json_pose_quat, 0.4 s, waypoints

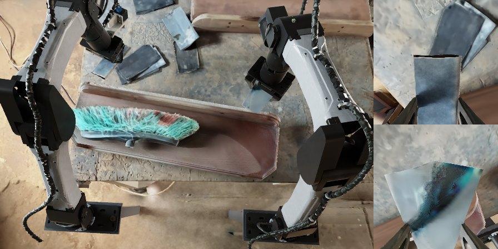R 356 -206 123, -9 -1 -100, -58 -81 6, 62. L 459 230 100, 9 -8 -99, -43 -90 4, 51. Camera 52 -12 808, 28 1 -96, 5 -100 0
{"right": {"position": [0.356, -0.206, 0.123], "rotation": [0.019, 0.952, -0.304, -0.039], "gripper": 0.062}, "left": {"position": [0.459, 0.230, 0.100], "rotation": [0.030, 0.974, -0.220, 0.054], "gripper": 0.051}}

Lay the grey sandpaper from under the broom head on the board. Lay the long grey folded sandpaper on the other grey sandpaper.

{"right": {"position": [0.295, -0.187, 0.158], "rotation": [0.015, 0.920, -0.390, -0.031], "gripper": 0.022}, "left": {"position": [0.416, 0.192, 0.144], "rotation": [0.048, 0.946, -0.311, 0.078], "gripper": 0.009}}
